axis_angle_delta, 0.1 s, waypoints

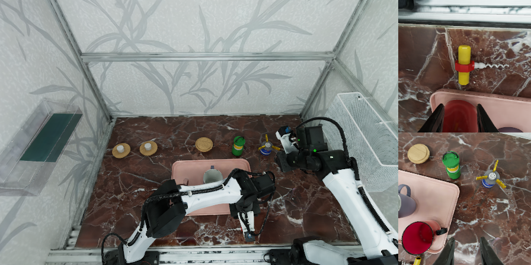R 298 -252 233, 56 15 -82, 27 -96 1, 28. L 145 -119 79, -4 -18 -98, -5 98 -18, 40. Camera -116 57 889, 64 -1 -77, -1 -100 0

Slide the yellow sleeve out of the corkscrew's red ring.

right position: 0.0 0.0 -0.1; rotation: 0.13 0.78 0.61 0.4; gripper: 2.7
left position: -0.7 0.1 -0.3; rotation: 0.56 0.42 -0.71 1.8; gripper: 4.0
